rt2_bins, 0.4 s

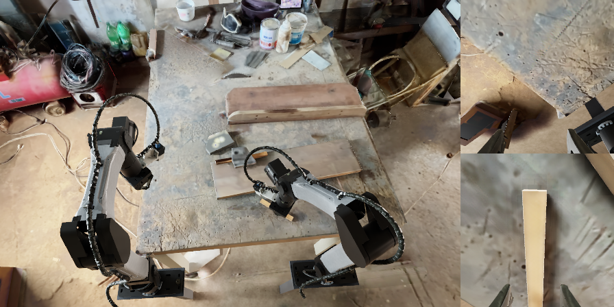R 218 -167 33, 0 2 -100, 80 -60 -1, 42. L 281 293 193, -1 0 -100, -70 -71 0, 54. Camera -87 18 975, 50 -2 -87, -5 -100 -1

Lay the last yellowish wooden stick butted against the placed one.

0 127 128 119 128 128 129 141 128 128 128 128 128 128 107
